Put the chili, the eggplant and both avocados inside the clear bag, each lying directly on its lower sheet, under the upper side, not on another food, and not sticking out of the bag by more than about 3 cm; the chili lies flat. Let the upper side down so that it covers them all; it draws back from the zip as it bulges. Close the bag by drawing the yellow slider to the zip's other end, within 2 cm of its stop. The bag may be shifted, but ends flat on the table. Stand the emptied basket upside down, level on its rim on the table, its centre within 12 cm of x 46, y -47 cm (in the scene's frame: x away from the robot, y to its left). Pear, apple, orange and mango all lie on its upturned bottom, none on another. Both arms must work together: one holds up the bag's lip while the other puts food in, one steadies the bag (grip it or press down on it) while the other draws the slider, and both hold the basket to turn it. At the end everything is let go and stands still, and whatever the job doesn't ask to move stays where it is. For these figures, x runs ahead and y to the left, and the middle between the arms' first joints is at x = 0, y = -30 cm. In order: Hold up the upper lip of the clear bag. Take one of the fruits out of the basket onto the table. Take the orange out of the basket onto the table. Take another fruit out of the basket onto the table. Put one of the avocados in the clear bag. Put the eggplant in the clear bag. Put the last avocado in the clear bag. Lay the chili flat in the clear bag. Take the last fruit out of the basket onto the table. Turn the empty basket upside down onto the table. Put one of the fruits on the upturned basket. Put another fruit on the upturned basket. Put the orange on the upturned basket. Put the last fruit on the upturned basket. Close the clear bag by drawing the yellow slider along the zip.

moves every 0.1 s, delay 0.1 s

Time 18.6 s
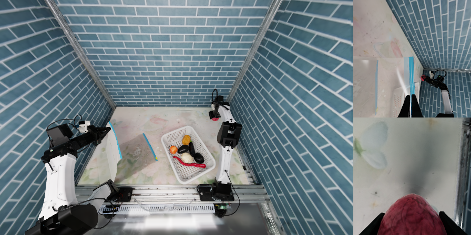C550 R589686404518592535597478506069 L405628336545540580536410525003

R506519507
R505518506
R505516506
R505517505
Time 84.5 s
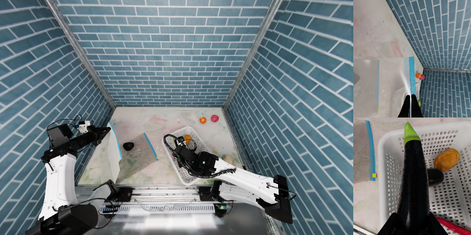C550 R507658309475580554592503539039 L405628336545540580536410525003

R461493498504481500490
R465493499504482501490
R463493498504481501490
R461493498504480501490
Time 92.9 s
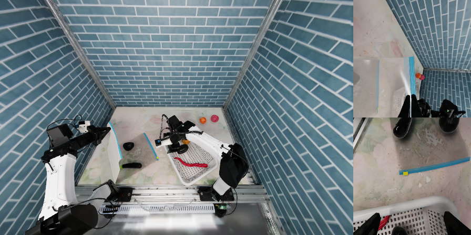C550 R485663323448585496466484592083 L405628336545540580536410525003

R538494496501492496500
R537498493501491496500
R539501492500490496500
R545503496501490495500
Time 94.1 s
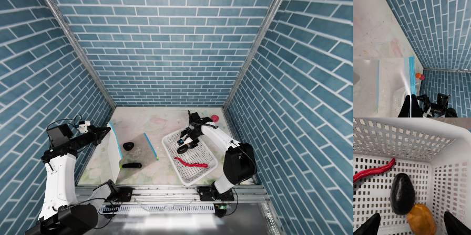C550 R515670332454589497447476582083 L405628336545540580536410525003

R514511492498497496500
R513512492497498495500
R512512491497498495500
R512512491497498495500
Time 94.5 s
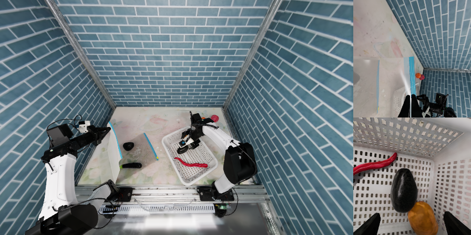C550 R517672333455589498445474580083 L405628336545540580536410525003

R514514491496498495500
R513512491496499495500
R510509490495499495500
R508507488495500495500
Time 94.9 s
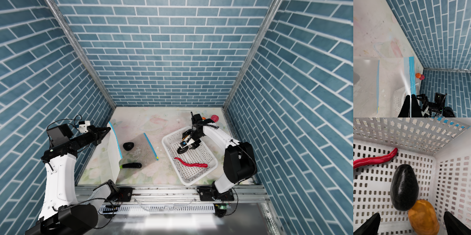C550 R519674334455589498444473578083 L405628336545540580536410525003

R508506488495500495500
R508506488495500495500
R508506488494500495500
R508506487494500495500
R508506487494500495500
R508506487494500495500
R508506487494500495500
R508506487494500495500
R508506487494500495500
R508505487494500495500
R507505488495500496500
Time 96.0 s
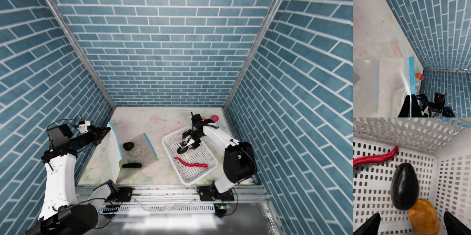C550 R519675334456590498443474578083 L405628336545540580536410525003

R505504490495500497500
R504503491496500497500
R503502492497500498500
R503502493497500498500
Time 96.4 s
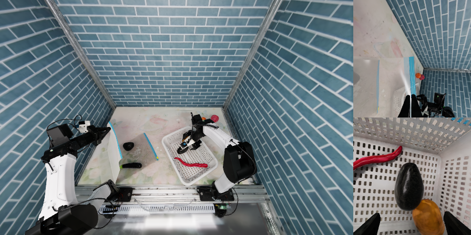C550 R520676333457590497443476579083 L405628336545540580536410525003

R503502494497501498500
R503502494497500498500
R503502494497501498500
R503501494497501498500
R503501494497501498500
R503501494497500499500
R503501494497500499500
R503501494497500499500
R498510493494502504500
R495518493490504509500
R489527492489504510496
R482529493491504510500
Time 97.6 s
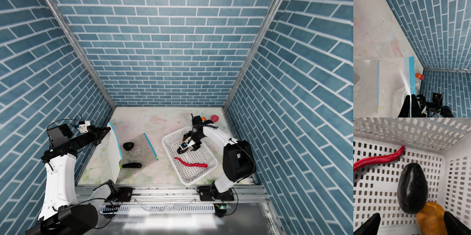C550 R521680332456589493444479580082 L405628336545540580536410525003

R477525495496503508500
R475522496498502506500
R477517498499502505500
R481514498499502504500
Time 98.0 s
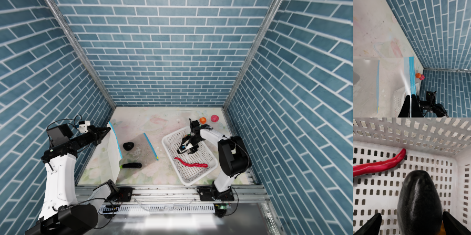C550 R517689330452587490446480582079 L405628336545540580536410525003

R487508498498503504500
R491503498498502503500
R494501498497502502500
R496501496497502502500
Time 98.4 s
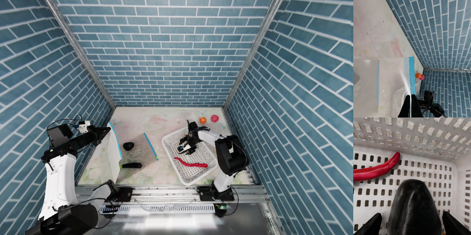C550 R513692331450586492447477582079 L405628336545540580536410525003

R496501495496502501460
R497501495496502501460
R497501494496502501460
R497500494496502501460
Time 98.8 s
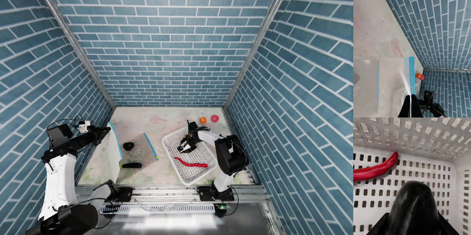C550 R513692331449586492447477582057 L405628336545540580536410525003

R497500494496502501460
R497500494496501501460
R494481483496501501490
R490462472496501501490
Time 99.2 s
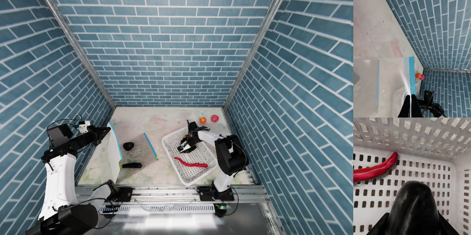C550 R513692331449586492448477582057 L405628336545540580536410525003

R484441470496502503490
R481428474496504505490
R479425484494506506490
R475426489492508508490
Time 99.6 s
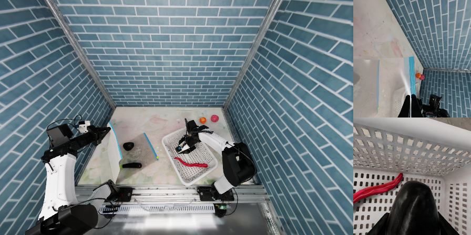C550 R508675325447585493449475582057 L405628336545540580536410525003

R468436488491508508490
R462444485490507509490
R456458485491507509490
R453469488492507509490
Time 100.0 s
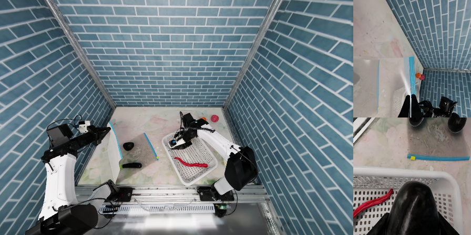C550 R499661325443582492453475585057 L405628336545540580536410525003

R455479491492507508490
R453484496494507508490
R449486500495507509490
R446486501496507510490
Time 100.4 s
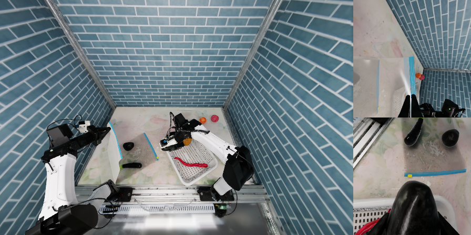C550 R487658321440579489457480588057 L405628336545540580536410525003

R460485503498506509490
R459485504498506509490
R456484505499506509490
R448485503499505509490
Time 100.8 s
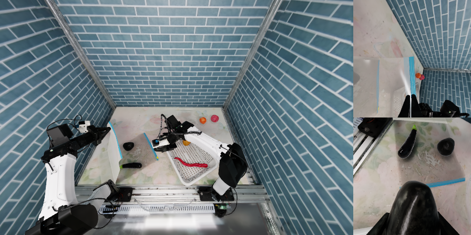C550 R475659320436576489462481590057 L405628336545540580536410525003

R445491503499505509490
R447494504499507510490
R449496506500507510490
R450499507500507510490
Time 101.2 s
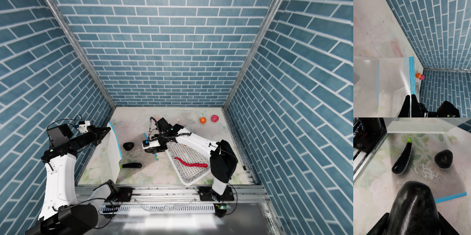C550 R461661318433573487464483592057 L405628336545540580536410525003

R449502508501507510490
R449504508501507511490
R449504508501507512490
R449503508501507512490
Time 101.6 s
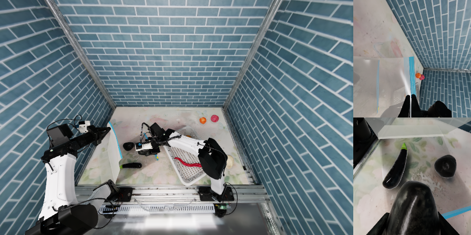C550 R449669318430571488468485594057 L405628336545540580536410525003

R448503508501507512490
R459494508502506511490
R459493508502506512490
R457493508502506513490
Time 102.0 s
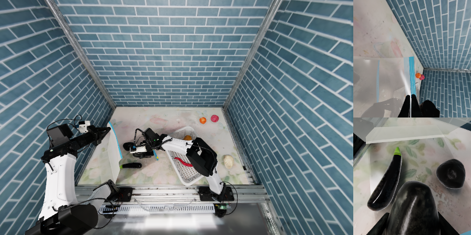C550 R439678317428568489473486595057 L405628336545540580536410525003

R452497508502506513490
R459496505502505511490
R466496506502504510490
R471492508503503510490
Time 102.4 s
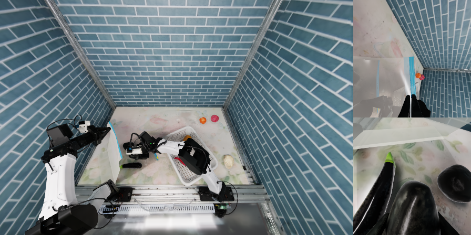C550 R430685317425566491476486596057 L405628336545540580536410525003

R472491510503503510490
R474492508503503509490
R477491506503502508490
R479486505503502508490
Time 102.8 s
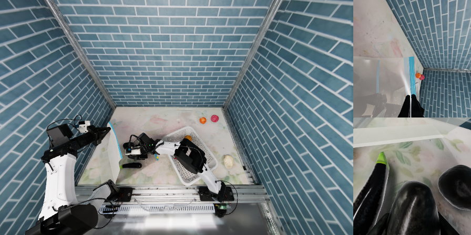C550 R427689318424564492478486597057 L405628336545540580536410525003

R481485505503502508490
R483485506503502508490
R483488505503501508490
R484491504502501507490
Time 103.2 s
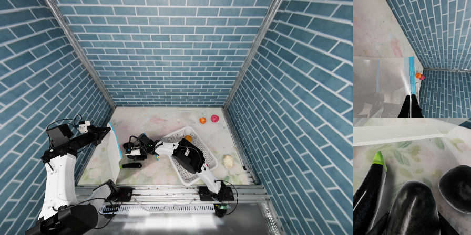C550 R425691319423564493479485597057 L405628336545540580536410525003

R485492504502501507490
R486490503502501507490
R487489503502501506490
R488489502502501505490
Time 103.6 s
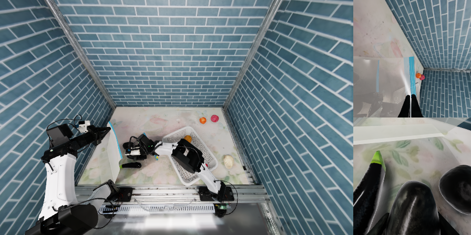C550 R424692319422562494479484597057 L405628336544540580536410524003

R489489502501501505490
R489489502501501505490
R489489502501501505490
R489489502501501505490
R489489502501501505490
R489489502502501505490
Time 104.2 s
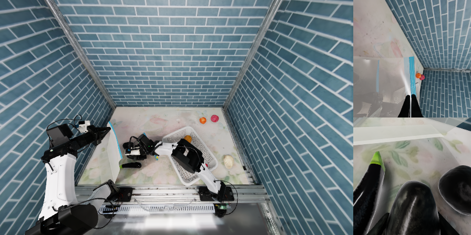C550 R424692319422562494480484597057 L405628336544540580536410524003

R491490501502501504490
R494491501501500503490
R496493502
R497493503
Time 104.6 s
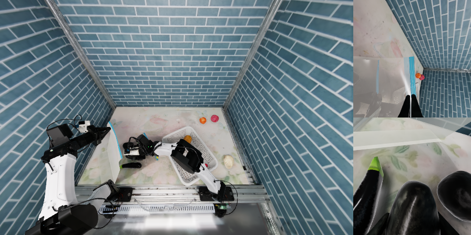C550 R422691319420560494480483597057 L405628336544540580536410525003

R497493503
R498494502
R498494502
R498494502
R498494502
R498494502
R498494502
R498494502
R498494502
R498494502
R498494502
R498494502
R499495502
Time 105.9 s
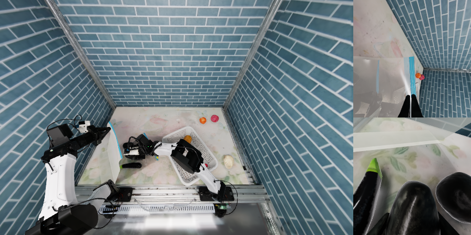C550 R422690319420560495481483597057 L405628336545540580535410525003

R499497501
R500498501
R500498501
R500498501500500500518
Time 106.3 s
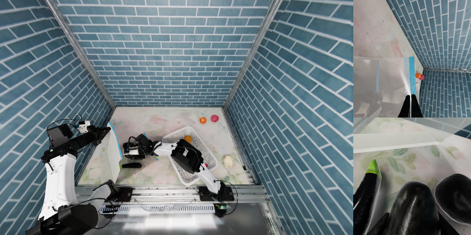C550 R422690319420559495481482596057 L405628336545540580535410525003

R500498501500500500518
R500498501500500500516
hold
hold
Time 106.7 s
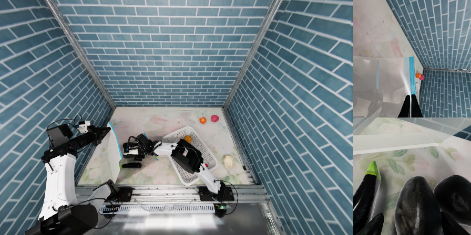C550 R421689320419559495481482596074 L405628336545540580535410525003

hold
R508480497
R514459494
R531447492499503497488
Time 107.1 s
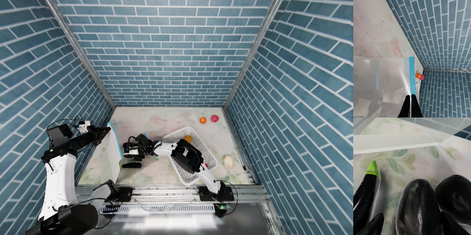C550 R422689319420560495481483597074 L405628336545540580535410525003

R545437490499505497488
R558441489498507495481
R564454490497509492487
R563473493496509490484
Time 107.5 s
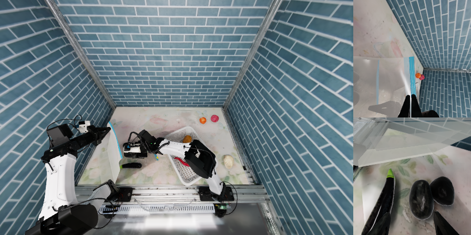C550 R434667316420560498484483597050 L405628336545540580535410525003

R559486492496508489491
R554493492496507490495
R554498490496507490500
R555499490496507491500
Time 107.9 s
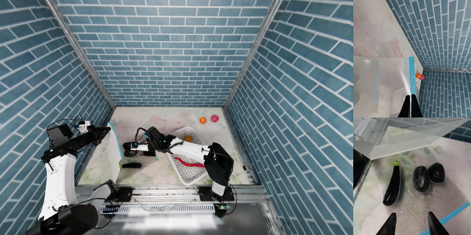C550 R447662314424565501489486598041 L405628336545540580535410525003

R555499490496507491500
R555500491497507492500
R555503490497507492500
R556507489497506491500
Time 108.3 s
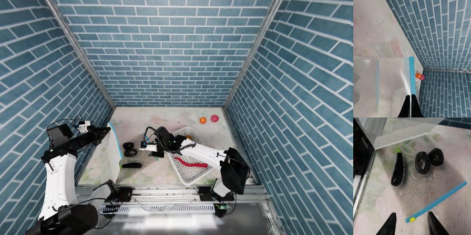C550 R462659312427569504495489599041 L405628336545540580535410525003

R556507489496506491500
R556508489497506491500
R556509487497505491500
R556510486497505491500
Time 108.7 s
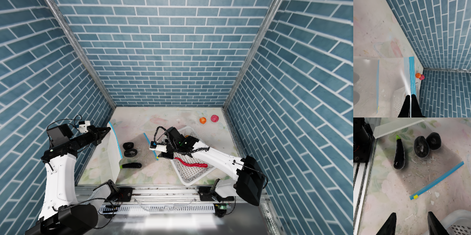C550 R478658310432573507503493600041 L405628336545540580535410525003

R556510486497504491500
R556511486496504491500
R556514484496503490500
R555517482495502490500
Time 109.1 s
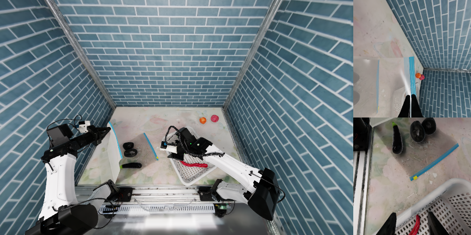C550 R491657310435576511509494599041 L405628336545540580535410525003

R552519480495501491500
R551525480494501491500
R548529478494501491500
R544530478494500492500
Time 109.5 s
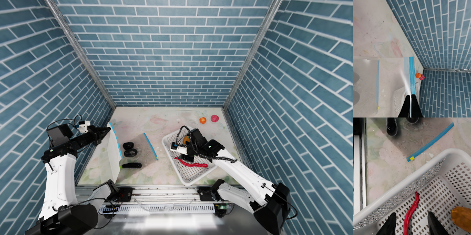C550 R507660309441580515516494598041 L405628336545540580535410525003

R541533478494500493500
R538534479494500494500
R534534479494499494500
R526529481494498495500
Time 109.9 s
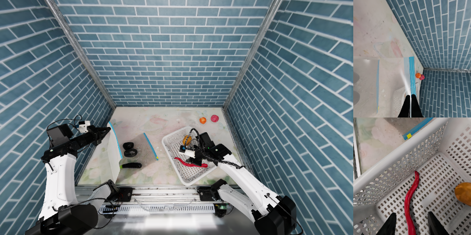C550 R519668306448584516522495597041 L405628336545540580536410525003

R519526482495497497500
R514525483495497498500
R511524483495497498500
R508520486496497499500
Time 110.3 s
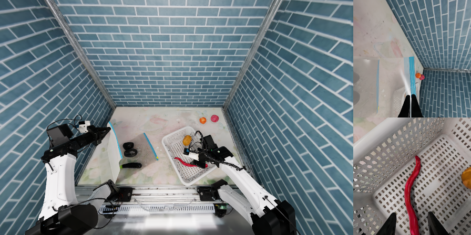C550 R525674305451586515524497597041 L405628336545540580536410525003

R507517488497497499500
R507516488497498499500
R506516487497498499500
R506517487497498499500
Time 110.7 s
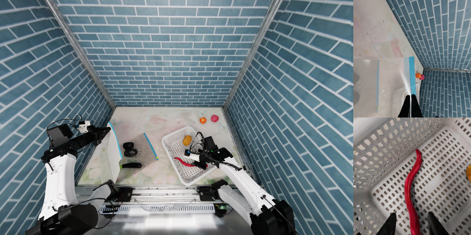C550 R527677304452587514524497597041 L405628336545540580536410525003

R507517488497498499500
R506514488497498499500
R504511488497498500500
R503509488497497500500
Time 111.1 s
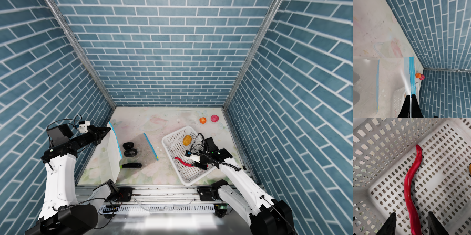C550 R528679304453587515525497597041 L405628336545540580536410525003

R503509488496498500500
R503509487496498500500
R502509487496497500500
R502509487496497500500
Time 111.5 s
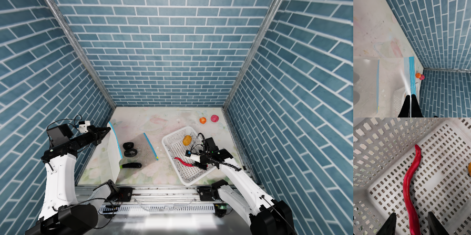C550 R528679304453587515525497597041 L405628336545540580536410525003

R502509487496497500500
R502509487496498500500
R502509487496498500500
R501508488496498500500
